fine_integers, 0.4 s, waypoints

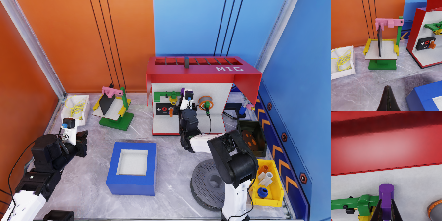R 508 -148 232, 100 -1 9, 0 -99 -11, 12. L 298 249 239, 91 -25 -34, -26 -96 0, 0. Camera -127 -58 873, 65 -1 -76, -1 -100 0
50806,-14828,23190,-20677,1209,-22592,1192,29786,24851,23864,24312,-3288,17141,0

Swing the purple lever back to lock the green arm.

50706,-13615,23512,-21345,-410,-23309,0,29785,24838,23868,24308,-3294,17141,0
